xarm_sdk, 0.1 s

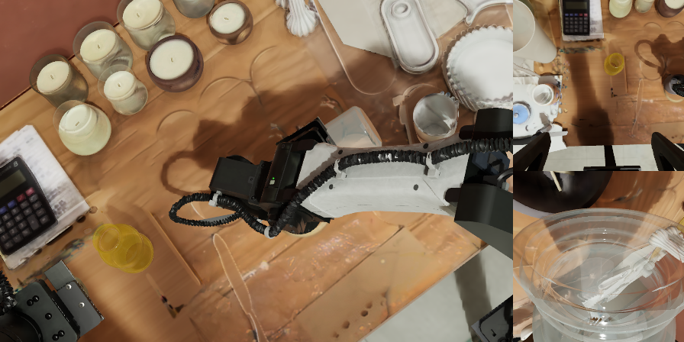R 321 -111 102, 46 -49 -74, 85 0 53, 66. L 284 257 316, 46 -2 -89, -4 -100 0, 93. Camera 6 10 919, 40 -3 -92, -55 -80 -22
right.set_servo_cartesian([321.2, -111.1, 102.2, 144.3, 24.6, 73.1])
right.set_gripper_position(596)
left.set_servo_cartesian([283.6, 257.4, 315.7, 180.0, -27.5, -2.0])
left.set_gripper_position(844)

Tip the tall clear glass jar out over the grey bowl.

right.set_servo_cartesian([325.7, -107.3, 104.6, 138.0, 29.8, 74.2])
right.set_gripper_position(227)
left.set_servo_cartesian([283.8, 257.3, 315.8, 179.9, -27.5, -2.1])
left.set_gripper_position(850)
